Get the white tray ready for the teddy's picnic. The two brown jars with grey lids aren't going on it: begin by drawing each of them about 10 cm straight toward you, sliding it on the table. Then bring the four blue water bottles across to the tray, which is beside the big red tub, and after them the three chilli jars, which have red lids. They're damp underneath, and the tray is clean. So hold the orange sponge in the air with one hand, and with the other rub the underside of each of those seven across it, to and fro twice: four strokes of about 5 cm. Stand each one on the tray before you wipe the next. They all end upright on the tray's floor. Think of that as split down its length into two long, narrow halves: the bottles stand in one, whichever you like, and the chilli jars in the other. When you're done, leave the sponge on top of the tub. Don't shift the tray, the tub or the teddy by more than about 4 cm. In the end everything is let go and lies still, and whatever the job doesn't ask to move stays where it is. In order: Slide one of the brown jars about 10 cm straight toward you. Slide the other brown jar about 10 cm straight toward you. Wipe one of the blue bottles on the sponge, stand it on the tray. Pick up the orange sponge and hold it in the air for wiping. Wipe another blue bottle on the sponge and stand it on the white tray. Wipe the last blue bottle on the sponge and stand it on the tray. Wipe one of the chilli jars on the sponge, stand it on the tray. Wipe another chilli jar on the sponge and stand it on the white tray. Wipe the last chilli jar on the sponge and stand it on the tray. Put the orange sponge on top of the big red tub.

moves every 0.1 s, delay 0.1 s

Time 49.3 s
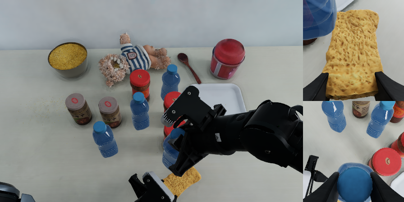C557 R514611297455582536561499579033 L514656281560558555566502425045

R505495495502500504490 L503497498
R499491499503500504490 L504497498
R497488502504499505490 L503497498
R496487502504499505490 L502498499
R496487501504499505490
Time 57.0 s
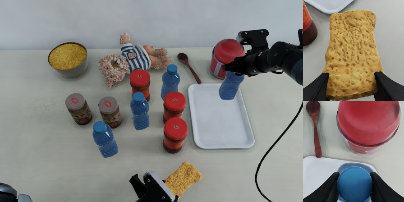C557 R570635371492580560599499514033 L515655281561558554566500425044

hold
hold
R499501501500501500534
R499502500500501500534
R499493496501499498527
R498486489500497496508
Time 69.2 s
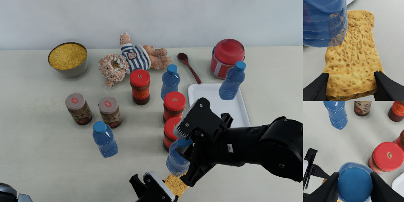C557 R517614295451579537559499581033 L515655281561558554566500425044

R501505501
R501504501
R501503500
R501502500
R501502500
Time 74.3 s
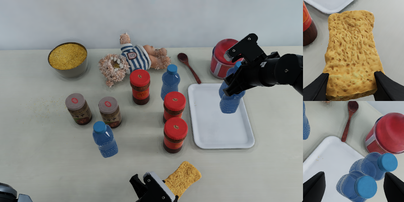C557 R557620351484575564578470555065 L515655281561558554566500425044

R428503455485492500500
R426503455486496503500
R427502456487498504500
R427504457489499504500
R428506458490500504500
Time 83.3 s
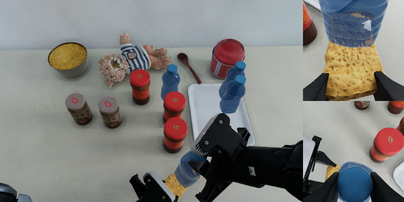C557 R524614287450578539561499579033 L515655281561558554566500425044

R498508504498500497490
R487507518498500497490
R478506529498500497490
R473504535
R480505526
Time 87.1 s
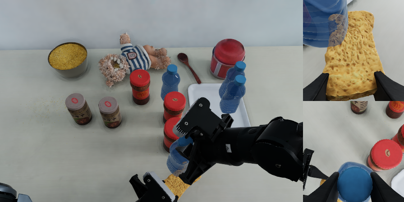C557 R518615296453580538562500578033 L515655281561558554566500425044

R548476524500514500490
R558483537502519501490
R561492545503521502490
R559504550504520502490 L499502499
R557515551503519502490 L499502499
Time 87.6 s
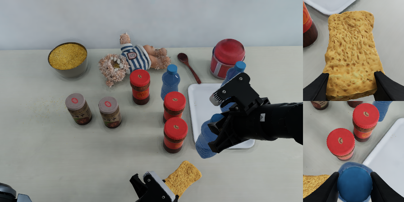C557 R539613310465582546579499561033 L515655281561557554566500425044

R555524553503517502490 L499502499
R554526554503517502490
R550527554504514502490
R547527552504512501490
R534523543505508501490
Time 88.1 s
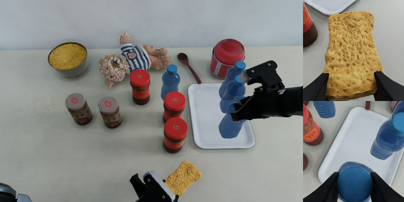C557 R562627331477582552591500541033 L515655281561557554566500425044

R522518534505506501490
R510509524505504501490
R504504518504502501490
R503502511503501501490
R502501506
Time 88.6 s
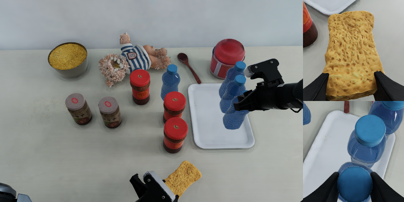C557 R568635341479580556593499536033 L515655281561557554566500425044

R503501503
R503501502
R503501502
R503501502
R502501501
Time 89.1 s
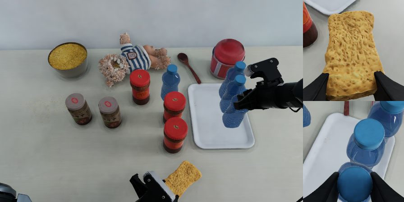C557 R569635342478580556593500536033 L515655281561557554566500425044

R502501501
R502501501
R501501500
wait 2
R501502499500500499534
R501502499499500500534
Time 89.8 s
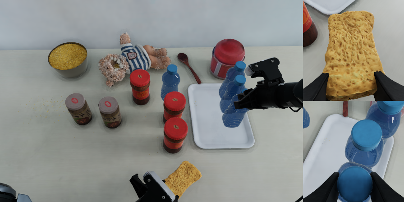C557 R569635343479579557593500536036 L515655281561557554566500425044

R500493497500498499527
R497482493500496498508
R489475496502490494500
R483471500503485491500
R471474505503483491500
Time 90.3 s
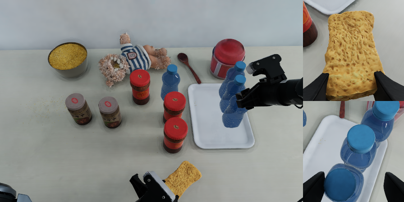C557 R570631344481579558591492540066 L515655281561557554566500425044

R462479508502484493500
R445484512499489500500
R432490515495493506500
R423495517493496510500
R419497517493497511500
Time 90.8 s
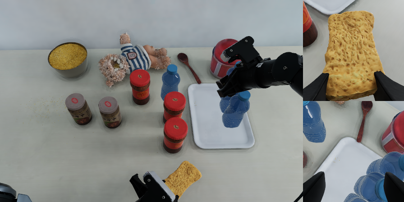C557 R551623352474577558583486555066 L515655281561557554566500425044

R424499517495499510500
R429500517496500508500
R448504513497500506500
R464506511498501504500
R481504505
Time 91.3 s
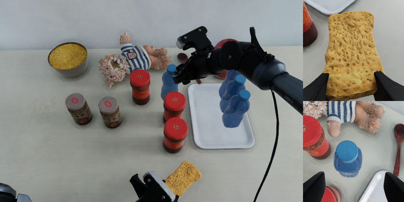C557 R523625360465576554582498557066 L515655281561557554566500425044

R490500501
R495497498
R496495497
R496495497
R496496496
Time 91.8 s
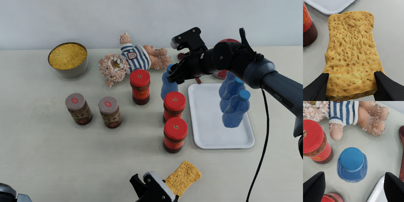C557 R521627362465576554583499556066 L515655281561557554566500425044

R496496496
R498497497
R499497497
R500498498
R500498498
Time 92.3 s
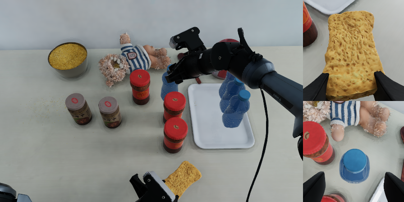C557 R520626361464576554583499556066 L515655281561557554566500425044

R500498498
hold
hold
hold
hold
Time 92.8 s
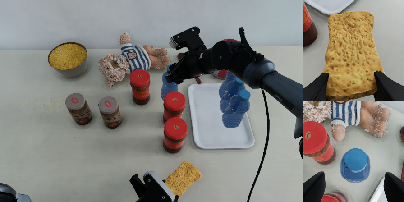C557 R520626361464576554583500556066 L515655281561557554566500425044

hold
R497507505
R494514510
R490523517
R487530521
R489527520
R491521517
R495512512
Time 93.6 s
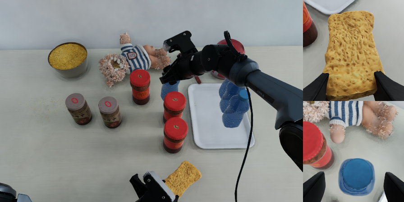C557 R516634366464577552582500557066 L515655281561557554566500425044

R497506508
R499504505
R499503505
R499503505
R499504504
R500504503
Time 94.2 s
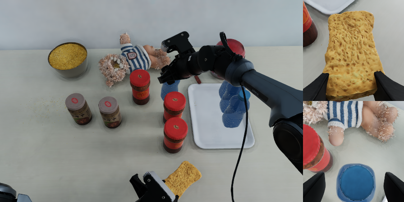C557 R515635368464577553583499556066 L515655281561557554566500425044

R500502502
hold
hold
hold
hold
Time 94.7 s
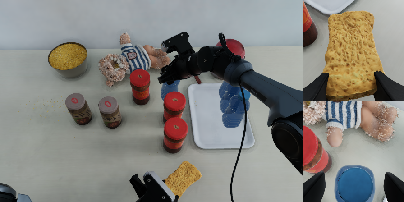C557 R515636368465577554583499556066 L515655281561557554566500425044

R500500500500500500460
R500500500500500500460
R500500500500500500460
R500500500500500500468
R500500500500500500469
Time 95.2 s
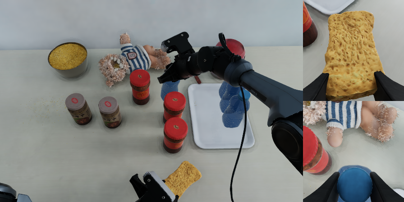C557 R515636368464577554583499556032 L515655281561557554566500425044

R500500500500500500469
hold
R504490499
R507480497
R526472489500498500490
R544464482
R556457470503498500490
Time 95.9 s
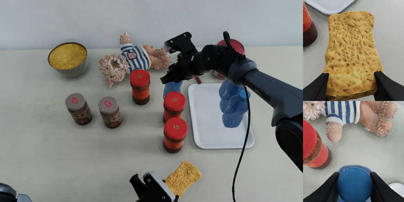C557 R519635366465579550582501557032 L515655281561557554566500425044

R558452463505499500490
R543454448505498501490
R529458436505498502490
R513463425504497502490
R504467420503496502490
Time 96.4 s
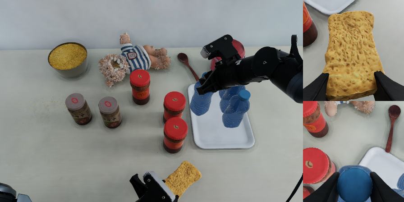C557 R539622346464578551581500558032 L515655281561557554566500425044

R496469419502494501490
R491471418501493500490
R479473424501490500490
R468476430501487500490
R456483444502485501490
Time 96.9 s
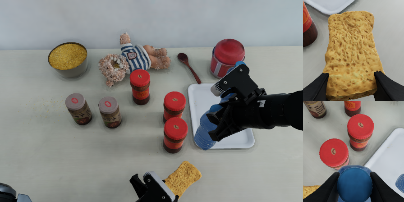C557 R535612312459579546574500567032 L515655281561557554566500425044

R449489455503484502490
R458494471503488503490
R468496484504492504490
R482495496504497503490
R491494502504499502490
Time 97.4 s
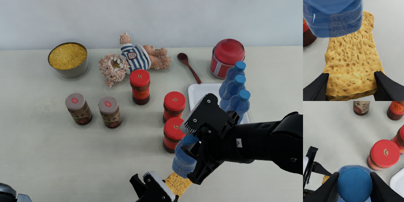C557 R518612295450579535559501581032 L515655281561557554566500425044

R496493505504501502490
R497492505504501502490
R497492505504501503490
R498492505503501503490
R498492504503501502490
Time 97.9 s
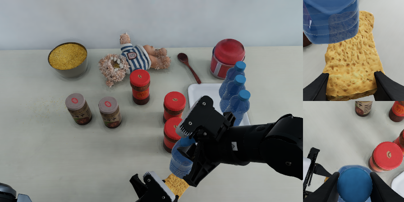C557 R517612295450578536558500581032 L515655281561557554566500425044

R499494503
R499495502
R499495501
R499496501
R500497500
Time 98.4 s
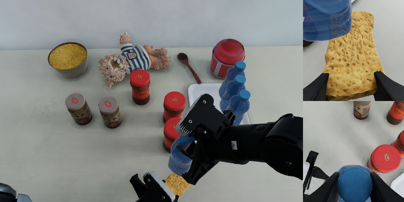C557 R517611296449577538559499581032 L515655281561557554566500425044

R500498500
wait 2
R500505500
R500512500
R500518500
R501523499
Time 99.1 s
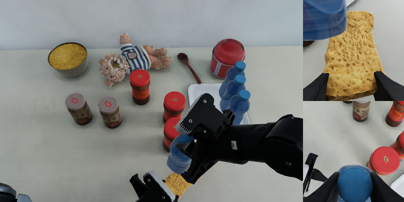C557 R517612296449576539560499580032 L515655281561557554566500425044

R510518487
R518512476
R526509466
R530509462497499498490 L501498501
R523510472496499497490 L501498501
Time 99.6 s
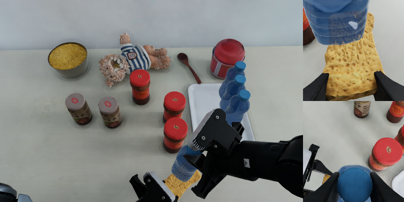C557 R522614290446574541559499581032 L515655280561558554566500425044

R515510483496500497490 L501498501
R498509504497500497490
R486508518498500497490
R477506529
R472504535
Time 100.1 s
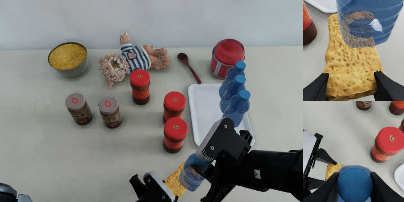C557 R523615288448576539559499581032 L515656281561558554566500425044

R479504526 L502498500
R489506515 L502498500
R506508494 L502498500
R518508479 L502498500
R526508468 L502498500
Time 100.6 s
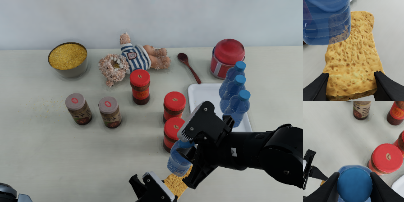C557 R518615294447575540559498581032 L514656281561558554567500425044

R530509463497500498490 L501498500
R523510473496500497490 L501499500
R515510484496500497490
R498509503497500497490
R486508518498500497490
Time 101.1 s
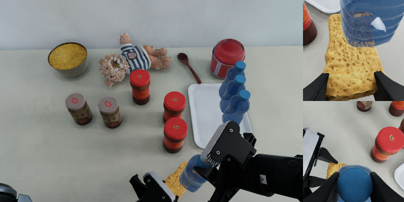C557 R525614285447574540559499581032 L515655281561558554566500425044

R477506530498500497490
R471504537
R479504527
R489506514
R498508504
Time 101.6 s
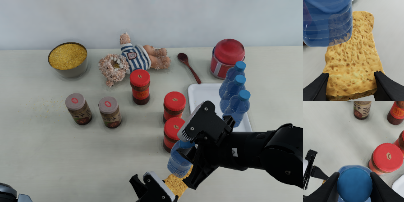C557 R517614295448576540559499581032 L515655281561558554567500426044

R500508501
R500507501
R500507501
R500506500
R501504500
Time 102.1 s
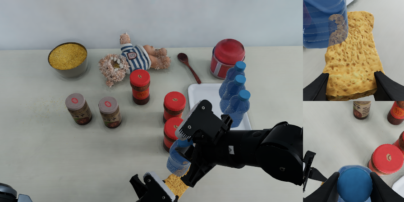C557 R517615296448576539559499581032 L515655281561558554567500425044

R501504499
R501503499
R501503499
R501503499
R501503499
R501502499
R501502499
R501502499
R501502499
R501502499
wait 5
R507493503500503500490
R514484506500505500490
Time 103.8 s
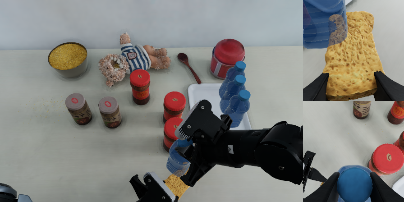C557 R517616296448576539559499580032 L515655280561558554566500425044

R536480517500515500490
R556475527501523500490
R569485536502531501490
R574496541503535501490
R573511543504535502490 L499503499
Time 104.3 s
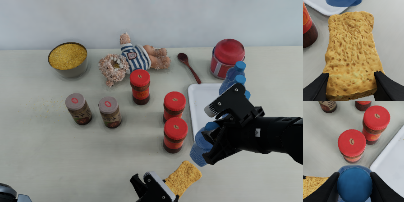C557 R536614305463579548579500561032 L515655281561557555567500425044

R571521543505535502490 L499503499
R567526544506532501490 L499503499
R564529545506530502490 L499502499
R549527539506522501490 L499502499
R535524533506516501490 L499502499
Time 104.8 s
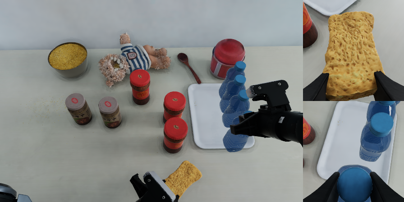C557 R565629321489580559598499519032 L515655281561557555566500425044

R518515524506508501490 L499502499
R509507519506504501490
R504507509503501500490
R501504504
hold
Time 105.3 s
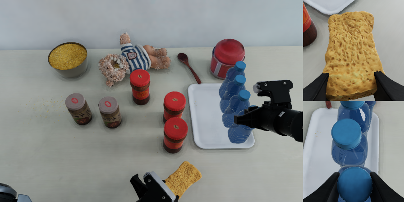C557 R571635329494576565600500509032 L515655281561558554566500425044

hold
hold
R500502499499500500535 L499501499502499499490
R500502499499500500535 L499502498503499497490
R499492495500498498528 L498502499503499497490
R499482492501496496508 L497501500502498498490
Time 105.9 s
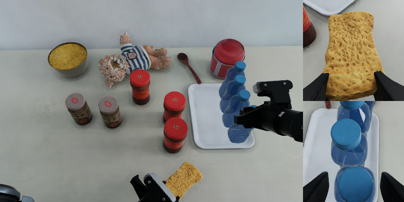C557 R571635329495576565600499509061 L515655280562556555567500425044

R496476490503489490500 L498501500
R492472490505483485500
R482476491505478484500 L498501500
R475481491504476485500 L498501500
R457488487499477492500
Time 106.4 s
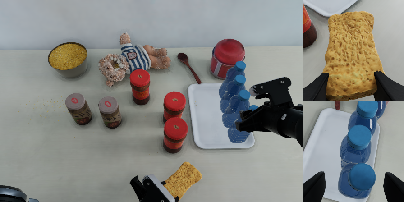C557 R568628326493574567595485526065 L515655280562554556567500425044

R442493483494478498500
R427498479490481505500
R419503477487483508500
R420509478486485508500
R423511480487486507500
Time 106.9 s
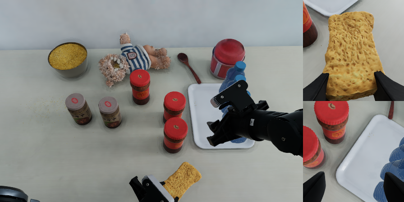C557 R541627318473579555582488556065 L515655280562554557567500426044

R442512488490491505500
R459513495494495503500
R479508499497498502500
R490502501
R495497502
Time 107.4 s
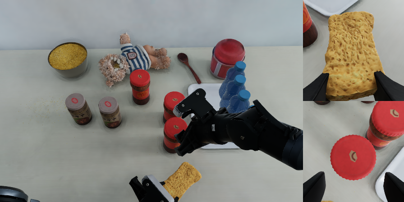C557 R522633314464583542575499566065 L515655280562554557567500426044

R496496501
R496496501
R497496501
R497497501
R498498501
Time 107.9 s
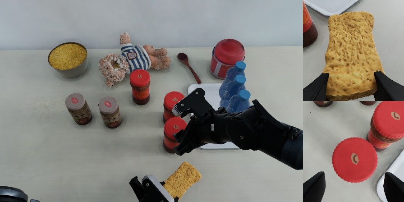C557 R521633314464583542575499566065 L515655280562554557567500426044

hold
hold
hold
hold
R497508504500500500529
R494515508500500500529
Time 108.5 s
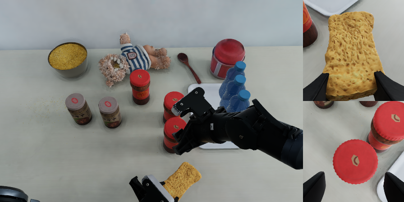C557 R521633314463583543575499566072 L515655280562554557567500426044

R490523512500500500515
R488527515
R489523513
R491517511
R495508506
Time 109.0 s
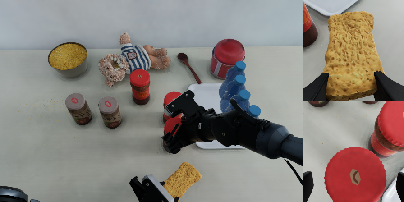C557 R517643319464583542576500565093 L515655280562554557567500426044

R498503503
hold
hold
hold
R500500500500500499460
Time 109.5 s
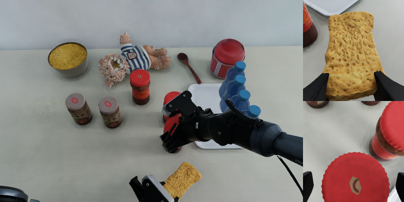C557 R516644320463583542576500565093 L515655280562554557567500426044

R500500500500500499460
R500500500500500500460
R501500500500500500460
R501500500500500499460
R501500500500500499460
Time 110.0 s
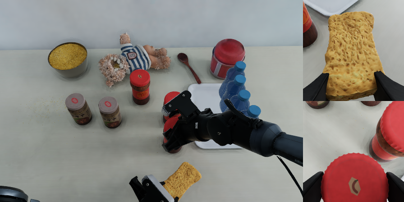C557 R516644320463583543576500565067 L515655280562554557567500426044

R500489499
R500479499
R498458490501498500490
R495438484502497502490
R493425475504497504490
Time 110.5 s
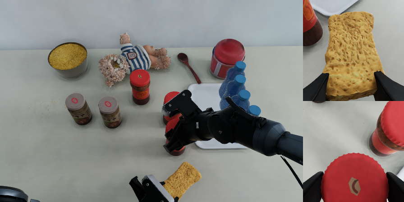C557 R517640317466586539575499566067 L515655280562554557567500426044

R492423468504497504490
R496443461503496503490
R501463457502496502490
R503485460502496502490
R505500465502496502490
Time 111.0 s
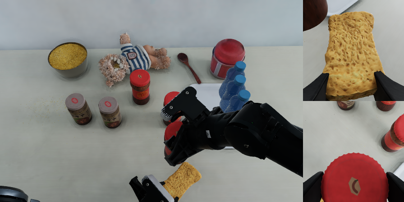C557 R515620302462585537570499572067 L515655280562554557567500426044

R503508479503498503490
R500509492503499504490
R506501490504500505490
R516497480503500504490 L502496502
R525496470502501502490 L503495502
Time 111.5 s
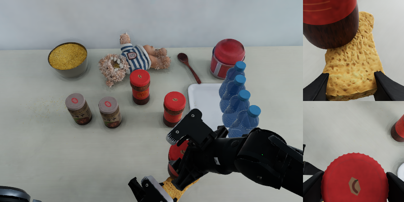C557 R518624293460584537568500574067 L514657280561556556567501426044

R529497466 L503495502
R523498475 L503495502
R515499487 L502496502
R498497506 L502497501
R484496520 L502497501
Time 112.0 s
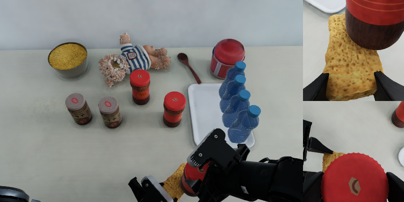C557 R526624284460583538568500573067 L514656280561556556567501426044

R475495531 L502498500
R469494537 L503498498
R476494529503499503490 L504497497
R484493519504499504490 L505496496501503499490
R501494500504499504490 L505496497501503499490
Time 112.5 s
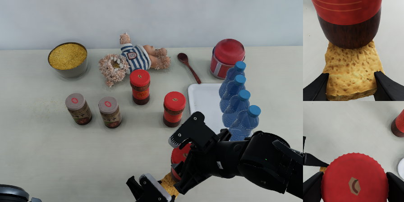C557 R518625292462585536568499573067 L513657281559556558570500428044

R512495486503500503490 L505497497501503499490
R521495475503500503490 L504497498
R527497469 L501498501
R520498476 L497500505
R514501485 L494502507500496500490
